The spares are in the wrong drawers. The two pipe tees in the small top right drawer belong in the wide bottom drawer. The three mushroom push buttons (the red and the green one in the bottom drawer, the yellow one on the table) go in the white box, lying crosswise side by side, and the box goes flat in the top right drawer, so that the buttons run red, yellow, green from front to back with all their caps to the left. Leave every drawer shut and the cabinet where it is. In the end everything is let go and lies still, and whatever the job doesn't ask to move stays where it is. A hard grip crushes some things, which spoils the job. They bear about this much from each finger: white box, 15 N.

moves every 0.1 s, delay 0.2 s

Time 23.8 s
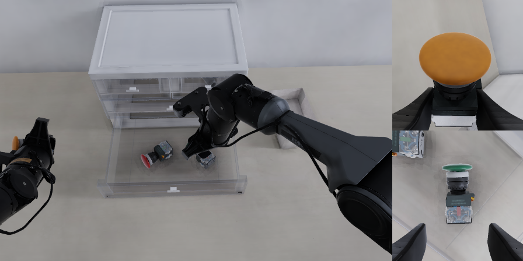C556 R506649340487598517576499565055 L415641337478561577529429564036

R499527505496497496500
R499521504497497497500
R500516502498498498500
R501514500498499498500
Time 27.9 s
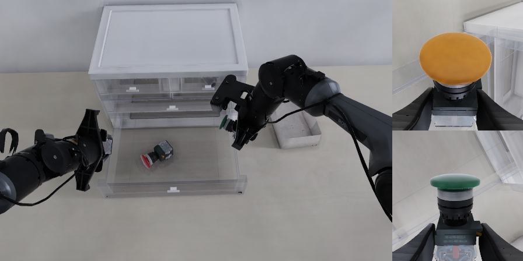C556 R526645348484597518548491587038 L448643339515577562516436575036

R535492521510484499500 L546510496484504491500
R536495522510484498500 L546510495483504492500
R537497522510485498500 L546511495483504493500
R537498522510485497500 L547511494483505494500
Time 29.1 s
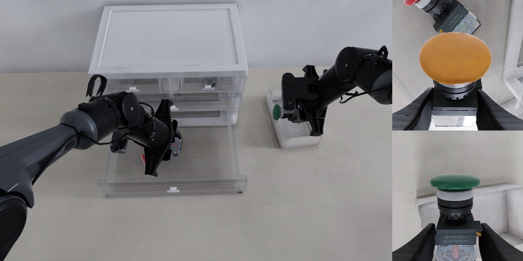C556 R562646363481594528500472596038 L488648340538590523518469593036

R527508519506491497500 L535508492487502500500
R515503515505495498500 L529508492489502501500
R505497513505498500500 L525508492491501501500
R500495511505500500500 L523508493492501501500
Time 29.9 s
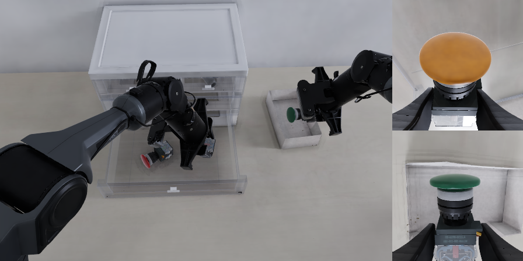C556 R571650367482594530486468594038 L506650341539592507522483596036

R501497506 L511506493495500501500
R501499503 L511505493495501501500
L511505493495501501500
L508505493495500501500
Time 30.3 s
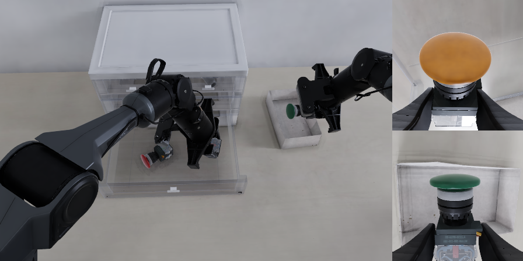C556 R571649369481593532487465593038 L510651341539592504522487597036

L505505492496500501500
L503505493496500501500
L502504493497500501500
L502504493497500501500
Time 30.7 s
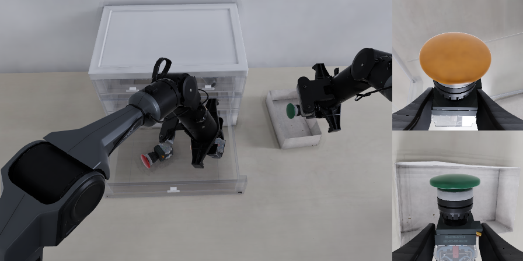C556 R571649369481593532487465593038 L512651341539592502523488597036

L502504493497499501500
L502504494497500501500
L501503496
L500502498
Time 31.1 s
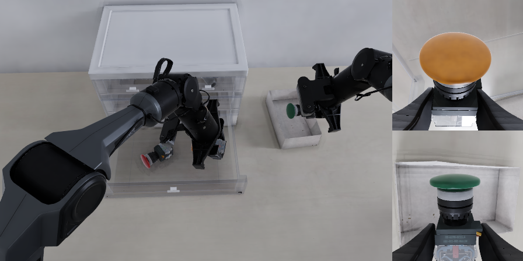C556 R571649369481593532487465593038 L513651340538592501523490597036

hold
hold
hold
hold
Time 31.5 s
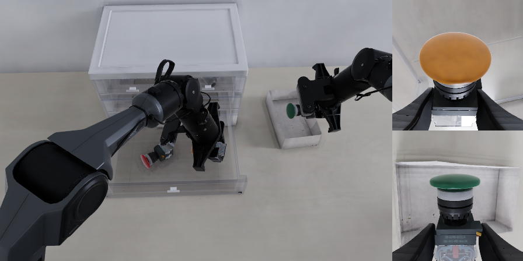C556 R571649369481593532487465593038 L513652339538593499523492597036

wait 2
R498502515502500500500 L500508500499500501500
R496504530 L500515500497500501500
R495505535503500500500 L499519500497499502500
R493505536503500500500 L499522499496500502500
R492506536503500499500 L500522500496500502500
R492506534503500499500 L500521501497500502500
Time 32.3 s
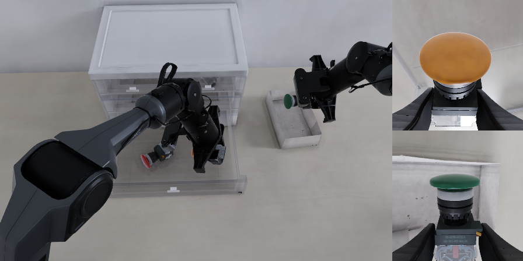C556 R571650378481591536488462592038 L513656339536593497523494597036

R493515525500500499500 L500524501496500502500
R494523515 L500526500496500502500
R495519506497500499500 L500519500497500502500
R497520500496500499500 L499511500
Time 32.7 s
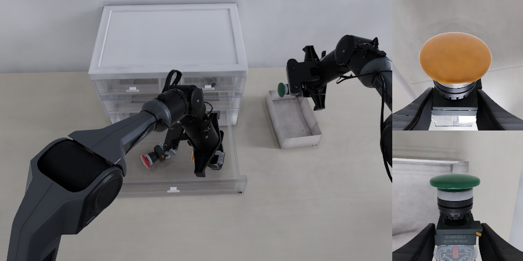C556 R569654391481590540489457590038 L513664339534594493523499597036

R497518499496500499500 L500502501
R497517498496499499500 L499502500
R497512497497499499500 L499502499
R497510497497499499500 L499502499
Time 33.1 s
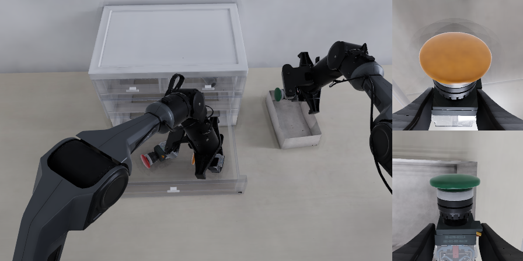C556 R569660392481591538489460591038 L513667339533594491523501597036

R497508497 L499502499
R497509497497499499500 L499502499
R497512496497499499500 L499502499
R497514496496499499500 L499502499
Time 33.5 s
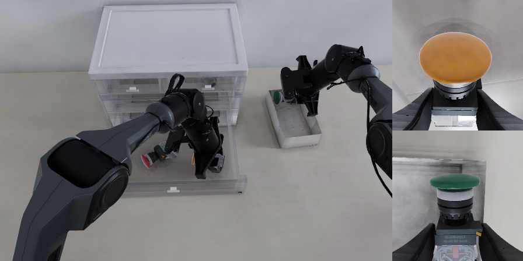C556 R569663392482591536489461592038 L513667339533594491523501597036

R497517494495499499500 L499502499
R497518494495499499500
R497517492495499499500
R497509494497499499500
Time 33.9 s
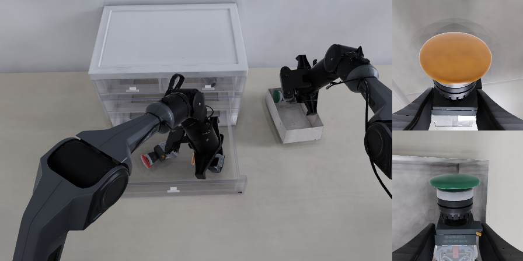C556 R569664393481591537489461591038 L513667339533594491523501597036

R497502495
R496501496
R497501496
R497500496
R498501496
R499500497
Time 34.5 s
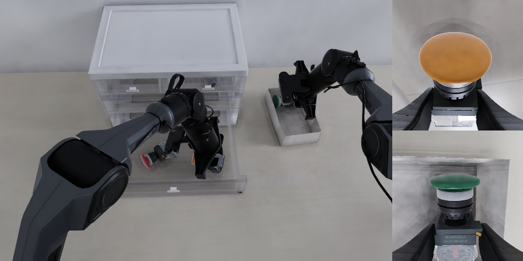C556 R569668392482592534489464593038 L513667339533594491523501597036

hold
hold
hold
R500500499499500500514 L500501500500500500515
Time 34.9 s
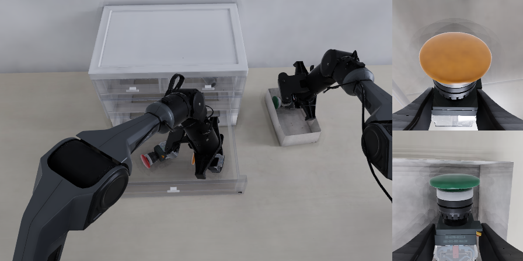C556 R569668391482593533488465593038 L513667339533594491523501597036

R500500500499500500507 L500501500500500500515
L500500501500500500509
L502497502
L502497502
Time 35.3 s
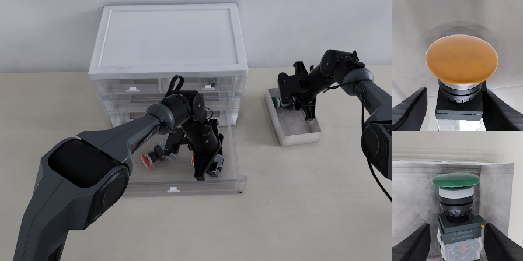C556 R569668391482593533489465593047 L512668338532594490523502597050

L502497502
L501497503
R500490501502500500500 L501485503503500498500
R500479500504500500500 L501472502505500497500
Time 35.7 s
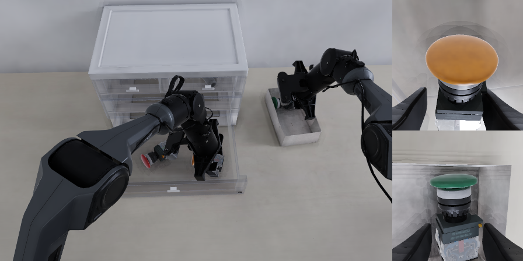C556 R568667391482593533488465593045 L512668338532594490523502597050

R500462500507500500500 L501455502508500495500
R500448500509500500500 L501442501510500493500
R493453491506502501500 L488450496508499495500
R486464480502503502500 L475462490506498498500
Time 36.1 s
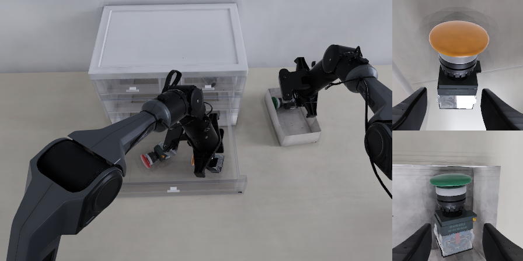C556 R568662391482592535488463592045 L512660339535594494523497597050

R482477471498504503500 L467474487504497500500
R478487467495504503500 L461481487503497501505
R477491466494505504500 L459485488503497502505
R477494465494506504500 L458487487504497503500
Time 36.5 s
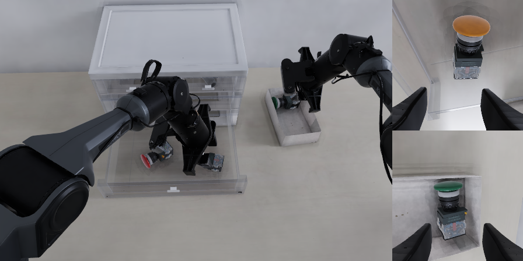C556 R564650385481591537492461592045 L506649335537593499521492597051

R484496474496505502500 L470490491504498502500
R484496474496505502500 L470490491504497501500
R482496473495505502500 L466490489504497501500
R478496468494506503500 L459489487505496502500
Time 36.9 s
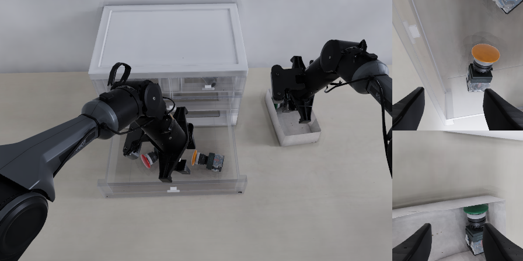C556 R557649374480593531497468595045 L494645330534594502518491598054

R484496476496505502500 L470491491504497501500
R481498475496505502506 L470491491505497501500
R478498472495505502506 L466491489506496501500
R475498468494507502500 L460489487506495502500
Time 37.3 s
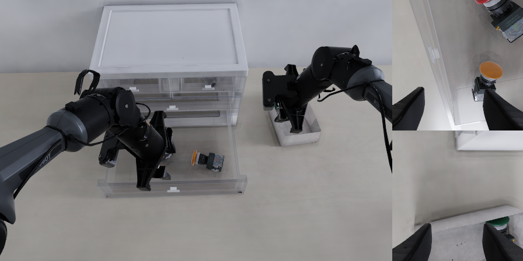C556 R550648366480594526503474596046 L484643326533594506514489598054

R481498476496505502500 L470491491505496501500
R479499477496505501500 L470492491506495501507
R476500475495505501500 L466492489507494501507
R472500472494507501500 L460490486508493502500
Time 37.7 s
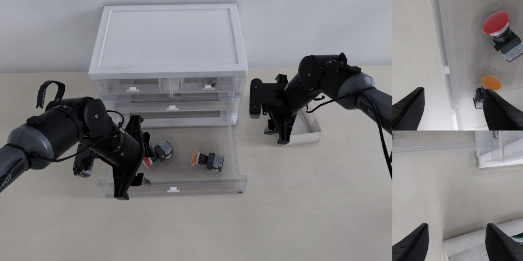C556 R543648357480595522508479597051 L473640322531594512508485599056

R479499478495505501500 L470492490507495502500
R478500479495505501505 L469492490507494502500
R474501479495505501505 L465492489508493502500
R469501476495506501500 L459491487510491502500
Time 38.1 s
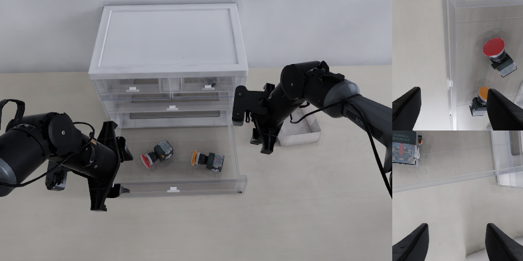C556 R535648351480596519514484598051 L464638318529594519502480598061

R476501482497504501500 L470493490508493502500
R475502483497504500500 L471493491509493503500
R472503483496504500500 L468492490509491503500
R466503481495505500500 L462491488511489504500
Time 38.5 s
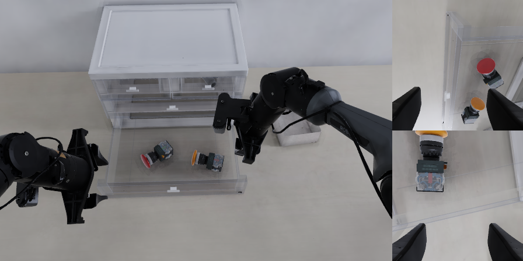C556 R525649343480597514519489598055 L452636313525592529492472596061

R475503487497503500500 L459491486512487505506
R488503493 L458491485512486506506
R498502499 L465492489510489505500
R502502502 L466493489510489506500
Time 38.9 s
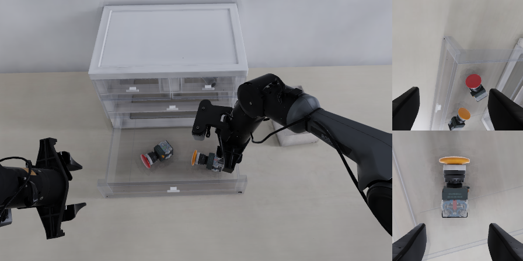C556 R516649338481597511522493597055 L441633309517589542481461590065

R502502502 L468493490510489506500
R501501502 L470493490509489506500
R501501502 L479495494506492504500
L483495495505494504500
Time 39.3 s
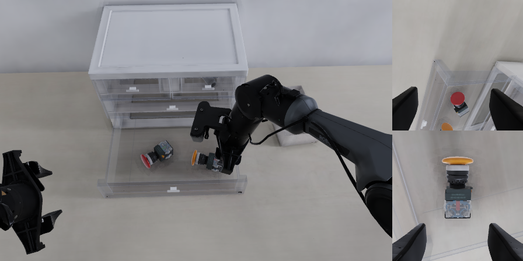C556 R515649337482598511522493597055 L431631305507586551472453584067

L484496495505494504500
L484496495505494504500
L486496496504495504500
L488497497504496504500
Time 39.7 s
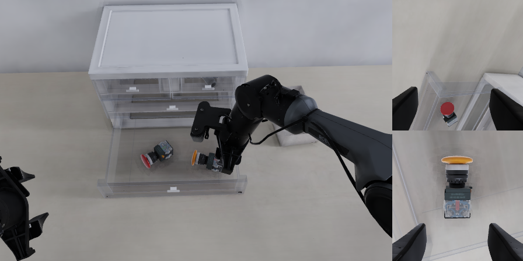C556 R516650337482598511522493597055 L425630303499583556465447577067

L489497497503497504500
L489497497503496504500
L489497497503496504500
L490497497503497503500
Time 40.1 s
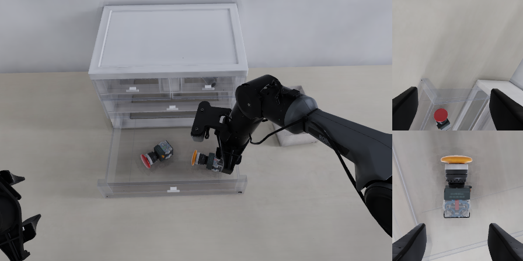C556 R516650338482598511522493597055 L422629301494581558463445574067

L493498498503498502500
L496498499
hold
L499498501
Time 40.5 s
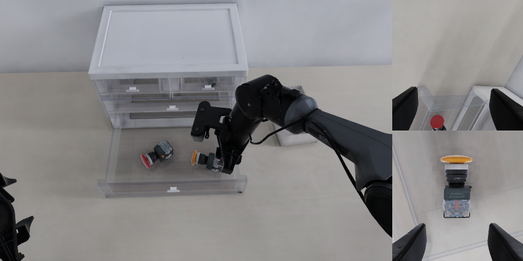C556 R516650338482598511522493597055 L419629300490581559462443573067

hold
hold
hold
hold
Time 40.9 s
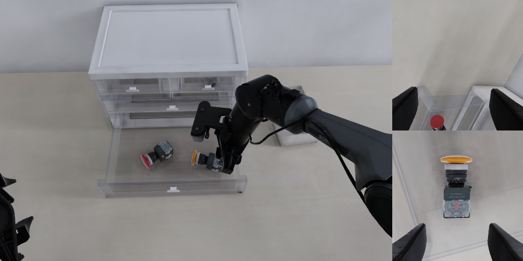C556 R516650338482598511522493597055 L419629300490580559462442572067

hold
hold
hold
R495512503497501499500
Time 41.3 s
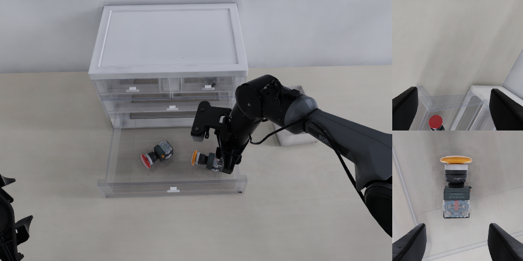C556 R516650338482598511522493597055 L419628301490579560463441572067

R491522505496501498500
R489527505494501497500
R491524501494501497500
R493519498495500497500
R495515495496499497500
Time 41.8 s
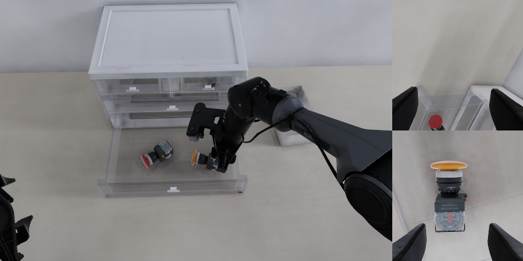C556 R514655340483598509524495597055 L419628301490579560463441572067

R496513494496499497500
R497512494496499498500
R497510494496499498500
R498511494496499498500
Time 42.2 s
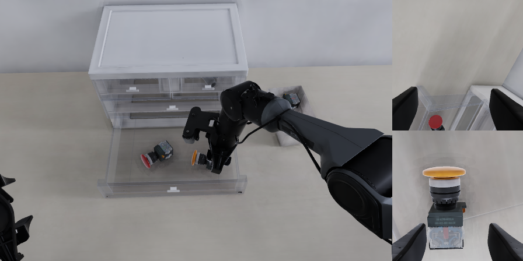C556 R512661342485599507524497597055 L419628301490579560463441572067

R498510494497499498500
R497509494497499498500
R497506494
R498503494
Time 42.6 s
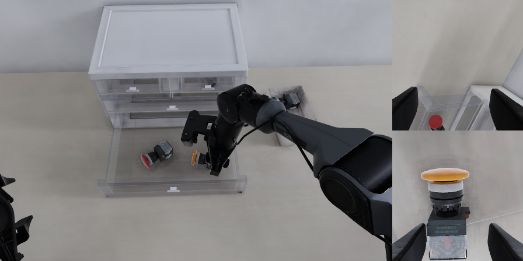C556 R512665342487599504524499597055 L419628301490579560463441572067

R499501494
R498500494498499499495
R498500494498499499495
R499500494498499499490
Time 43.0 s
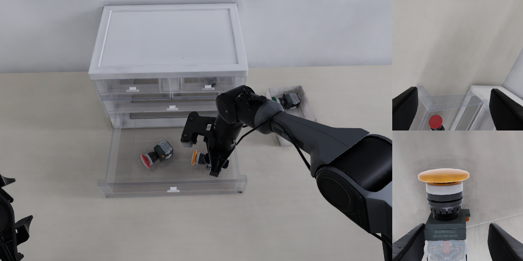C556 R512666342487599504524500597055 L419628301490579560463441572067

R499500495499500500490
R499500497499500500490
R500500498500500500490
R501500498500500500490
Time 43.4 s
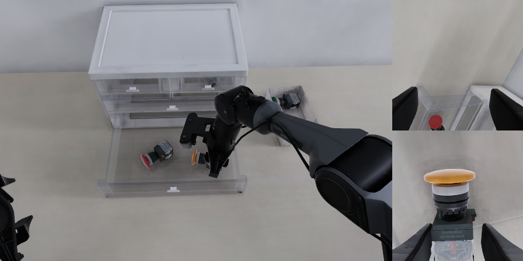C556 R511666341488599503523500597042 L419628301490579560463441572067

R501500499500500500490
R501500499500500500495
R501500499500500500495
R501500499500500500495
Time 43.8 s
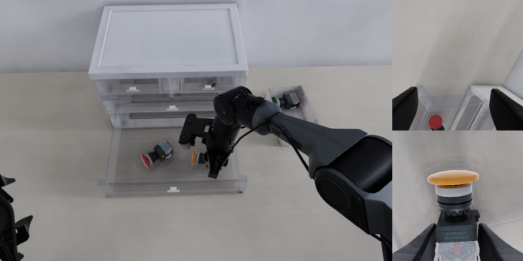C556 R511666340488599502523500597036 L419628301490579560463441572067

R501500499500500500505
hold
hold
hold
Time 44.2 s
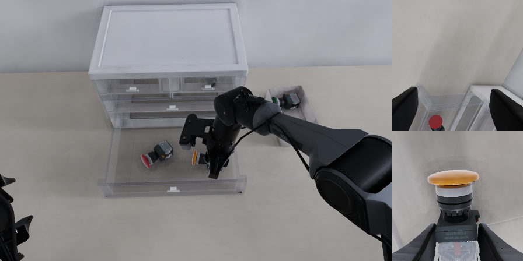C556 R511666340488599502523501597036 L419628301490579560463441572067

hold
R501476501504499503500
R502452502509499506500
R512435510513494507500
R522429520516490508500
R533447524514489505500
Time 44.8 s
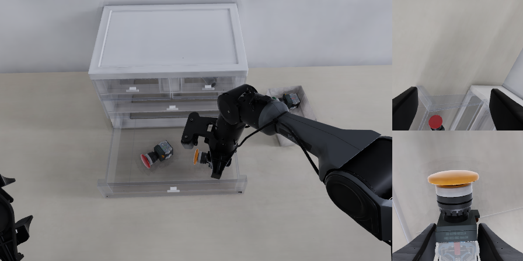C556 R512659339486599505522498598036 L419628301490579560463441572067

R538466522511490503500
R539478519509490501500
R527485514506493501500
R527489516506494501500
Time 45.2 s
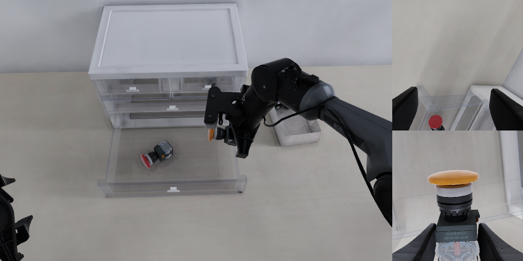C556 R522644346479596516511486598036 L419628301490579560463441572067

R531492517506495501500
R538494519507495500500
R529494517507496500500
R529496518507497500500
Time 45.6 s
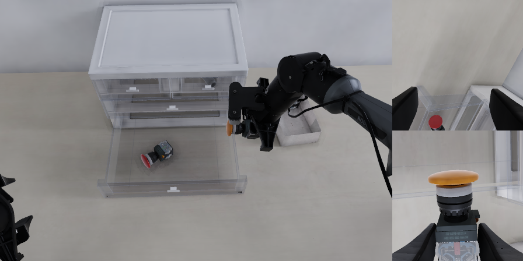C556 R533642349479596518504483598036 L419628301490579560463441572067

R531498519506497500500
R537500521506497500500
R529500518505498500500
R529503518505498499500
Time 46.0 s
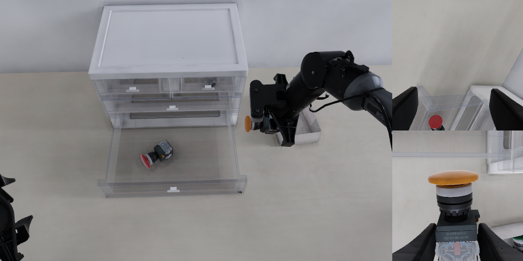C556 R544643354479596521500479598036 L419628301490579560463441572067

R531507519505497499500
R536510521506497499500
R530509518505498499500
R526507517505498499500
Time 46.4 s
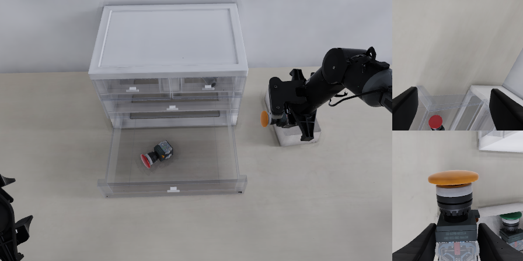C556 R553644357480595523497475597036 L419628301490579560463441572067

R521504517506497499500
R520503517506497499500
R518502516506498499500
R514501514505499499500
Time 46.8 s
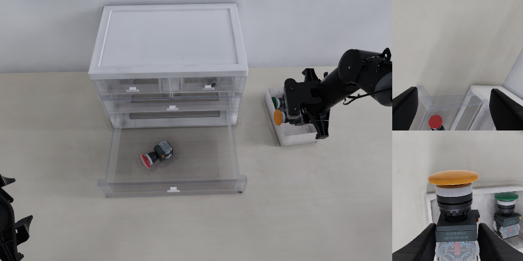C556 R563647362481594527493472596036 L419628301490579560463441572067

R511500513504499499500
R510500512504499500500
R510499512504499500500
R510498513505500500500
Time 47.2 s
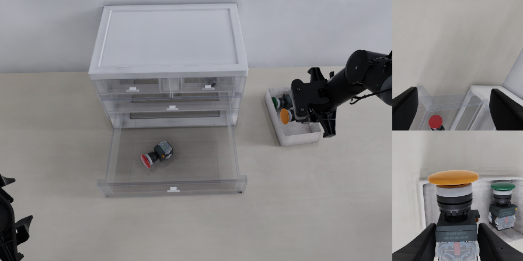C556 R567648364482594528490469595036 L419628301490579560463441572067

R509497513505500500500
R507497512504500500500
R505497511503500500500
R503497510503501501500
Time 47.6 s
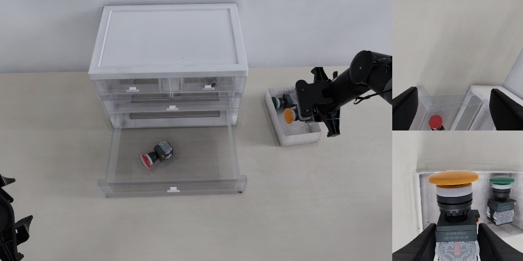C556 R570649365482594530488468594036 L419628301490579560463441572067

R502496509503501501500
R502496509503501501500
R502496509503501501500
R502496508503501500500
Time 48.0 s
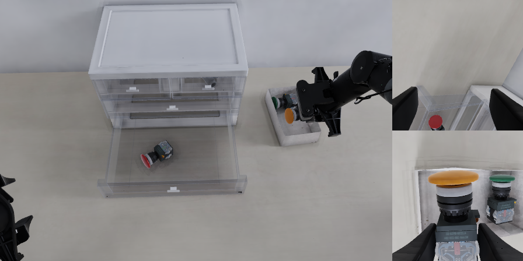C556 R570649365482594530488468594036 L419628301490579560463441572067

R501497505
R500499503
hold
hold
